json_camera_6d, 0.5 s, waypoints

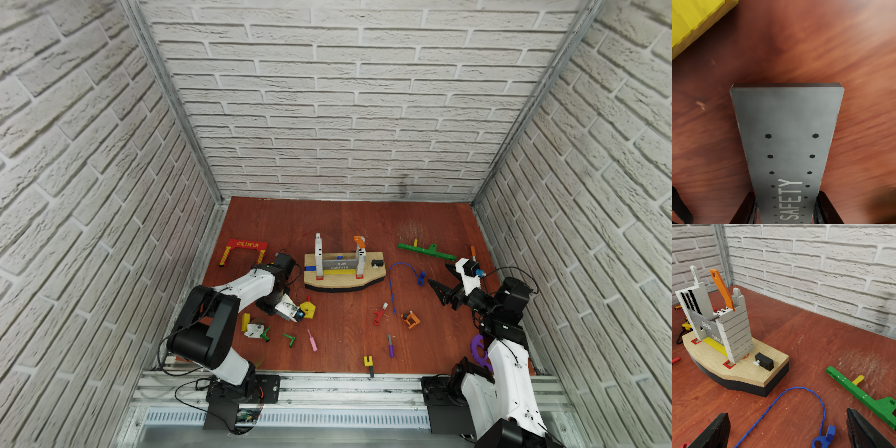R 305 148 784, -62 -47 63, 77 -50 39, 76. L -214 276 923, -19 54 82, -50 67 -55, 36. Camera 915, 2 -62 -79
{"right": {"position": [0.305, 0.148, 0.784], "rotation": [-0.133, -0.726, -0.675, 0.775, -0.501, 0.386], "gripper": 0.076}, "left": {"position": [-0.214, 0.276, 0.923], "rotation": [0.847, 0.513, -0.139, -0.496, 0.671, -0.551], "gripper": 0.036}}

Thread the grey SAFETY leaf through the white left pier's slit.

{"right": {"position": [0.284, 0.160, 0.790], "rotation": [-0.400, -0.585, -0.705, 0.705, -0.688, 0.171], "gripper": 0.071}, "left": {"position": [-0.202, 0.264, 0.881], "rotation": [0.927, 0.358, -0.110, -0.347, 0.712, -0.611], "gripper": 0.000}}
